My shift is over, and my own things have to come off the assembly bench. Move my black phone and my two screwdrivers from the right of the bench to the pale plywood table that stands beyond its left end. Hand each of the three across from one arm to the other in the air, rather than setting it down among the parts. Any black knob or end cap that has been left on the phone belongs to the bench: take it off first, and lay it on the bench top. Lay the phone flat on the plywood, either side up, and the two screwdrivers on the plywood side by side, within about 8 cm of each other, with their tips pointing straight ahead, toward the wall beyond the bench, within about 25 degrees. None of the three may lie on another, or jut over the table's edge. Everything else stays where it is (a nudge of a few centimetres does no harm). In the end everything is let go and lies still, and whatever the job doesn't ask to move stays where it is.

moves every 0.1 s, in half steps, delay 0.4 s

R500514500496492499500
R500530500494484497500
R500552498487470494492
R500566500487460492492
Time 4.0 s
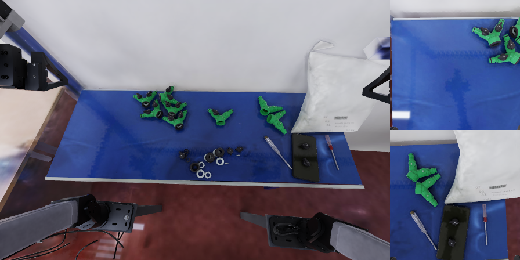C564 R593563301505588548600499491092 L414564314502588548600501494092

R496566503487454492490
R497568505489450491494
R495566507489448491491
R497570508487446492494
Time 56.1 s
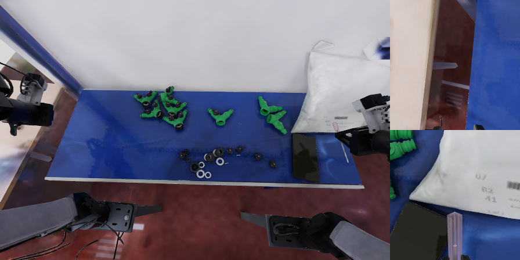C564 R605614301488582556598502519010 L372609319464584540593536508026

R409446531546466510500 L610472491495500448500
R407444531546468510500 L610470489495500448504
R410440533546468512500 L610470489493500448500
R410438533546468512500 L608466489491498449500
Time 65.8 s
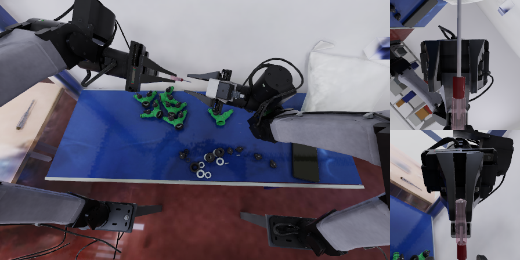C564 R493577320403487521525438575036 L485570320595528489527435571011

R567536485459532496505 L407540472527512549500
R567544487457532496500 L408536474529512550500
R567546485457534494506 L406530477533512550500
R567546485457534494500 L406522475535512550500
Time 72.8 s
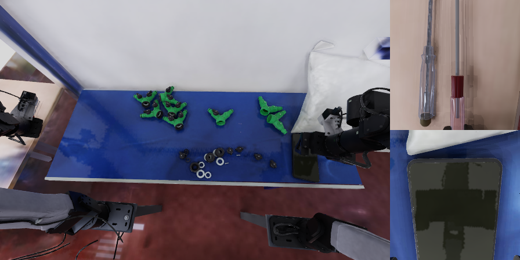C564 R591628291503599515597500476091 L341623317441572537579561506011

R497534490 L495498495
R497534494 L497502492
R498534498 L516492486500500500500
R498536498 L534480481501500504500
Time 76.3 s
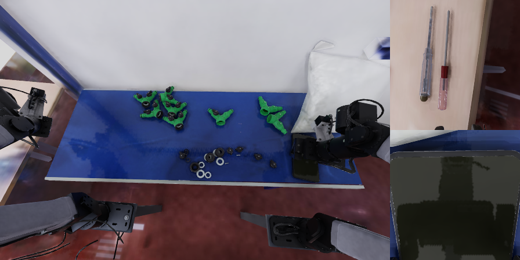C564 R591636290503599515597500476081 L354616316436565541574567509023

R501486494 L518496500501498492500
R501474490 L534488499501496482500
R500446486 L560478498504494467507
R496416486 L572466498506492459507
R487396494505498507490 L583460503509490450508
R479386507508498513490 L593468501508490444500
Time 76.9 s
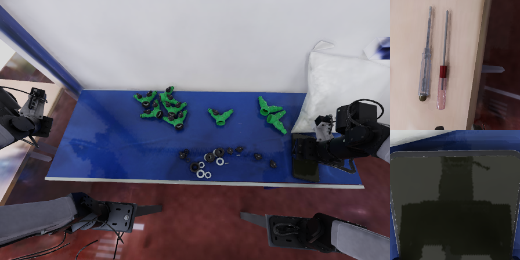C564 R591636290503599515597500476081 L355616315437566541575566509023

R461392509510498525490 L601482498506490439506
R445400508509498533490 L606488495503490437500
R427412512508498541490 L609488497503490437506
R418418517510498545490 L609484501505490437500
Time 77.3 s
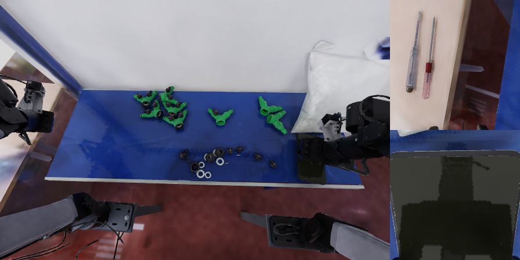C564 R591625289502599516597502475081 L367609316448574542585551515033

R407426527513500547490 L608482505508490438506
R397434532513500549490 L608482505508490438505
R394440539513500549490 L610480509508490438507
R395442543513500551490 L611478511508490438500
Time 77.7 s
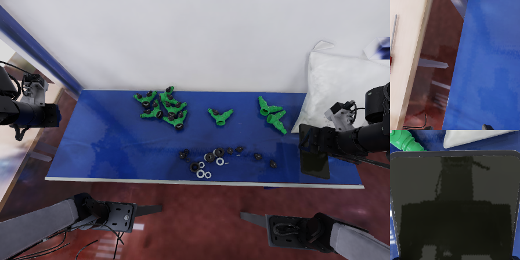C564 R585616290490598518596515476081 L379608317465584542594529519039

R396444549513502551490 L609474513508490438506
R396446553515502550490 L609472513508490438500
R396442563519502550490 L609468513510490438506
R396440569521502550490 L609466513510490438500
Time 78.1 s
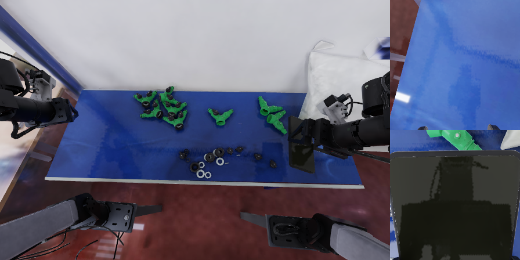C564 R571610294468592522590536477081 L396606318489589544597500525049

R394440569521502552490 L609466513510490438506
R394442567521502552490 L609472513508490438500
R394442565522500554490 L607476515507490436506
R393446561520498554490 L607480517507492436505
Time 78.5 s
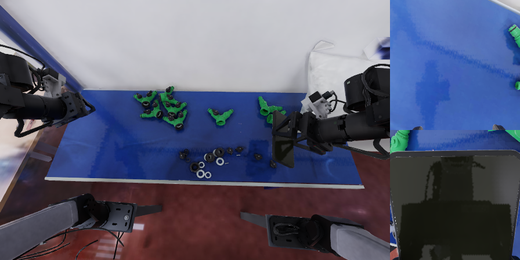C564 R559608298453585523583551477081 L409605320507588547593477529055

R393446559520498554490 L606476520510492438507
R393440559520498556490 L606470522512492438500
R393434559522498556490 L604464524512490438506
R393430561524496555490 L603460528514490438500
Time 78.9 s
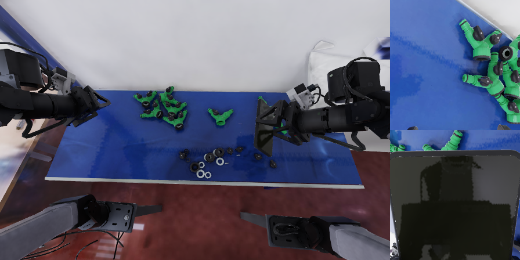C564 R546605305439574529571567479081 L424602321527582551582453532063

R393426561526496555490 L601460530514492438522
R393422561528496557490 L601458530514492440520
R393418559528494557490 L599452531516492439510
R393412557530494556490 L599448531518490439500
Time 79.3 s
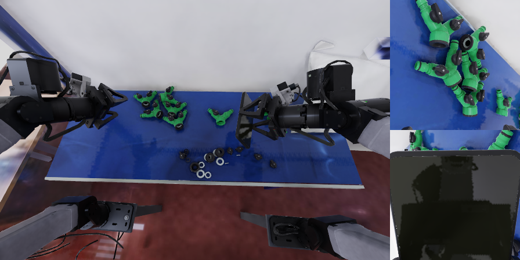C564 R533604311426560532556580479081 L440601322544571555565433535071

R395406555532494556490 L597444531518490439500
R396402551534494558490 L594442535520488439500
R404400548536494554490 L584444539518486443500
R417402542535496550490 L570454541515486449500
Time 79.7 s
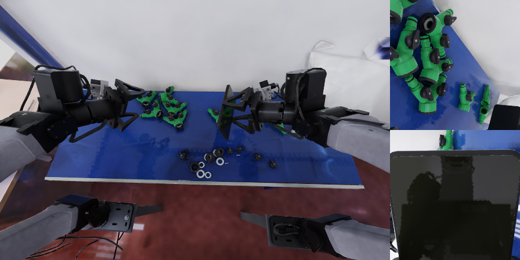C564 R520603318417543535538590480081 L455601324558556559544418536091

R430398536535498546490 L554456537514486456500
R450394531535500537490 L531458532514488468500
R456392532537500533490 L526462527515488474500
R458392534537500531490 L523470523513490478500
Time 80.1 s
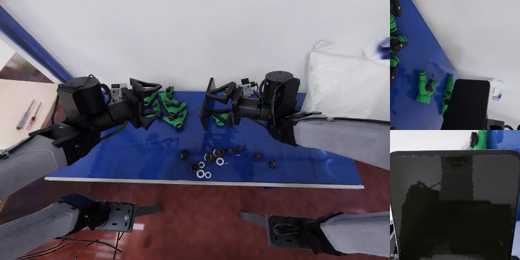C564 R506603324410526536520596482081 L471597325569537562520408533091

R456398532534500530490 L527480520509492481500
R459408526532500526490 L521486519508494483500
R463412521532500524490 L517486518508494485500
R465412521532502524490 L516486516508494487500
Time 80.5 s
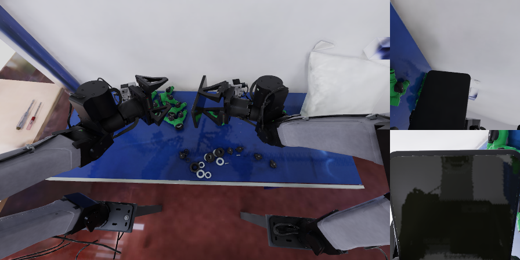C564 R500601327408515536509598484081 L477593328571524566504405530091

R467412521532502524490 L518490514506494487500
R467414521530502524490 L518492512506494487500
R472416518529502522490 L512494512507496491500
R478416517529502520490 L506494511505496493500
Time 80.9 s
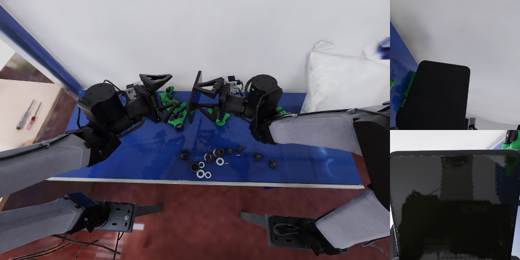C564 R496599329407508536503599486081 L481592329571517568495404529091

R482418513529500518490 L500496512505496495500
R482420513529500518490 L501498510504498497500
R482422513528500516490 L501500508
R483424510528500516490 L501502508
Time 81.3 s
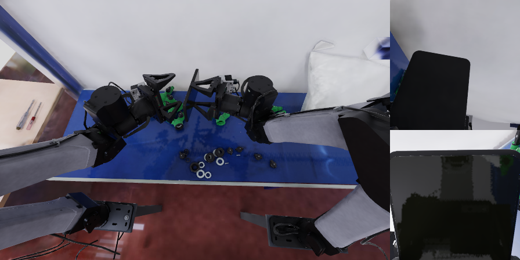C564 R494598330407505537500599487081 L483591329571513569491404528091

R487430508526500515490 L501502508
R492446503520500511490 L499498506
R498466500513502508490 L499496504
R500482500509502505490 L498494502
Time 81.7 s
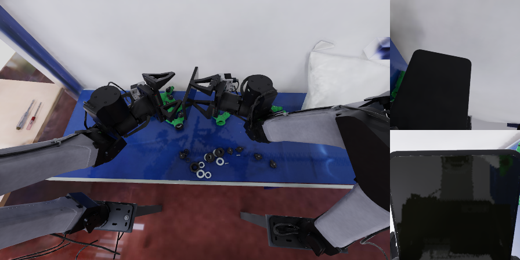C564 R493596331407502537498599489081 L483591330571512569490404527091

R500490500 L498496502
hold
hold
R500504500
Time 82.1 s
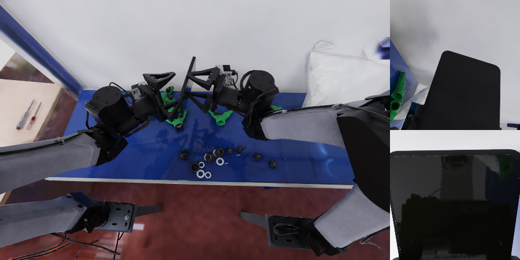C564 R492589332407494537493600498081 L484591330571512570489404527091

R500504500
R500504500
R500504500
R500504500
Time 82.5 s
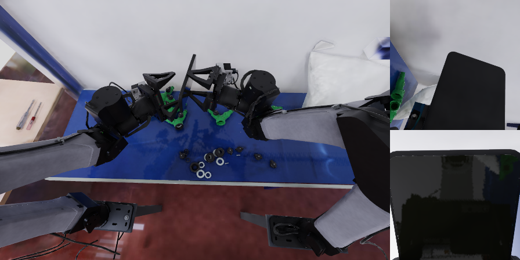C564 R492588332407493537492600500081 L484591330571511570489404526091

R500504500
hold
R500504500
R500504500
R500504500
R500504500
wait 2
L509498493502504500500
L518498485502508500500
L522494483504510499500
L530490480506512497500
L526482482507510495500
L522474485511508492500
L516472488511506492500
L515472490513506492500
L516478488511506494500
L520478485512508496500
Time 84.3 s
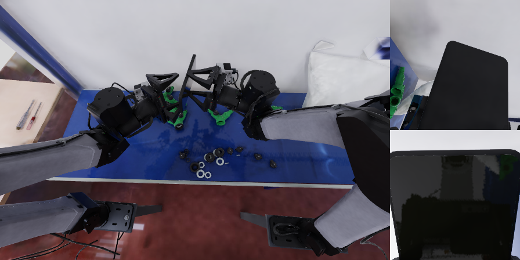C564 R492588332407493537492600500081 L486590328573510568490404525091

L522478481518510501500
L524478481525510507500
L522482481532512516500
L522484481537512521500
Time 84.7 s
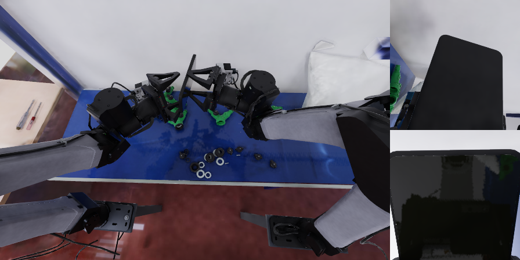C564 R492588332408493537492600500081 L487589328573508567490403522092

L516490484536510523500
L512498486532510524500
L511502488521508517500
L509506491512506511500
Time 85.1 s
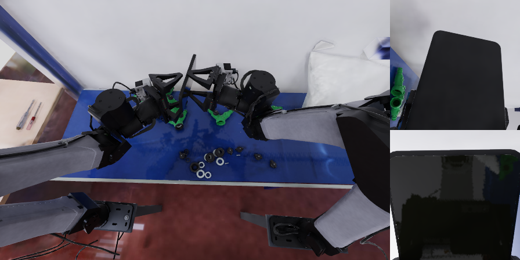C564 R492588332408493537492600500081 L489588327574507566497401514092

L509506491505506505500
L509506491503506504500
L509506491500506502500
L509506491500506502500
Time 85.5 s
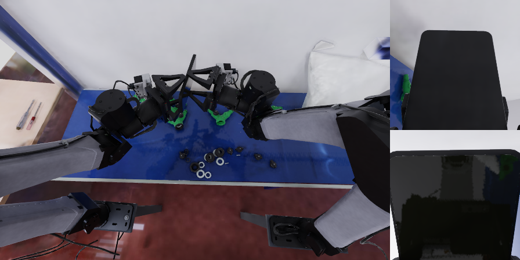C564 R492588332408493537492600500081 L489587326575506566508400500092

L509506491498506500474
L509506491498506500474
L509500491500506500485
L507500491500506500485
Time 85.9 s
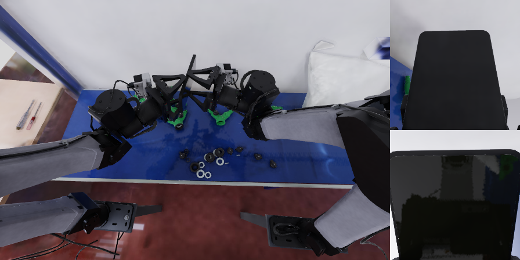C564 R492588332408493537492600500081 L489587326575506566509400499092

L507500491500506500485
L507500491
L507500491
L507500491
L507500491
L507500491
L507500491
L507500491
L507500491
L507500493500504500514
L507500493500504500511
L505500493500504500509
L484500516500490500500
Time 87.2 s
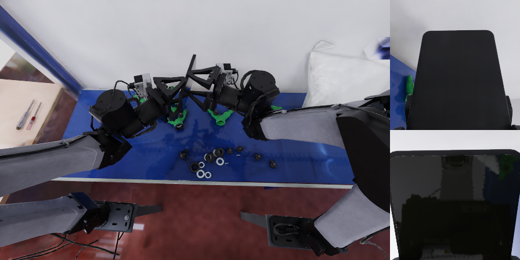C564 R492588332407493537492600500081 L490588326575507566510400499082

R500496498 L475500526500484500500
R500496498 L475500526500484500500
R500496498 L481500521500486500500
R500496500 L488500514500490500500
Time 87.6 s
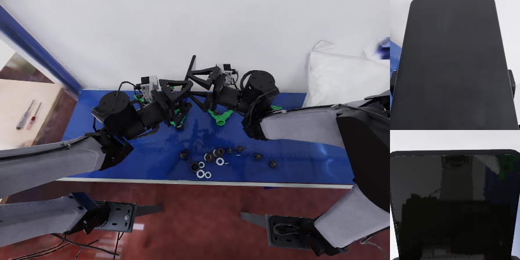C564 R492589332407494537493600499081 L494588322581507558509400499091

L493500509500492500500
R500496498 L493500507500492500500
R500496498 L493500507500492500500
L495500507500494500500
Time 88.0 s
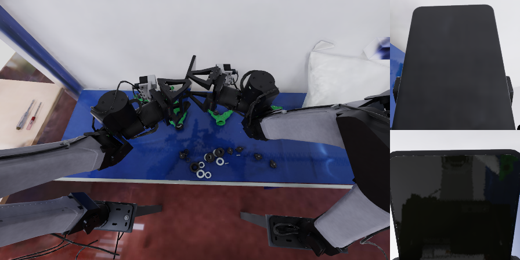C564 R492589332407494537493600499081 L493588323580507560509400499091

L495500505500494500474
L497500505500496500474
L498496502502496498486
L497496505502496498486
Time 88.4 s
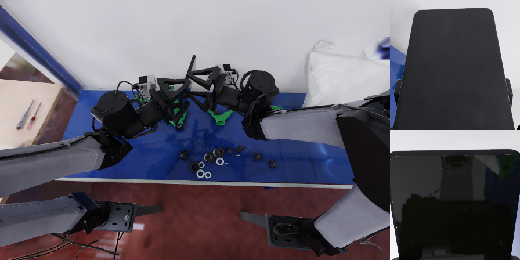C564 R492589332407494537493600499081 L492588323579507561509400499091

L497496505502496498485
L495496505
L497496505
L497496505
L497496505
L497496505
L497496505
L498496502
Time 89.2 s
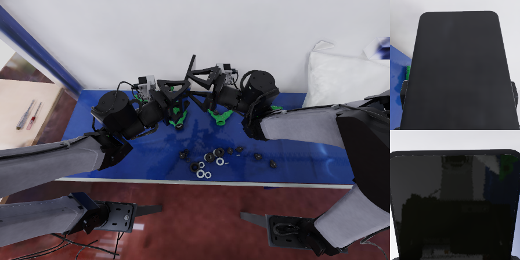C564 R492588332407493537493600500081 L492589323579508561510400499081

L498496502
R502500502498500500514 L498496502
R502500502498500500512 L498496502
R502500500498500500509 L500496502
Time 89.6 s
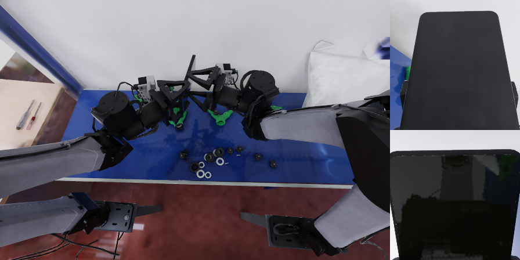C564 R492588332407493537493600501081 L492589323578507562510400499081

R500504502 L507496493500508500490
R500504502 L509498491500510500490
R500504502 L509498491500510500490
R516506498 L491496493500508502490
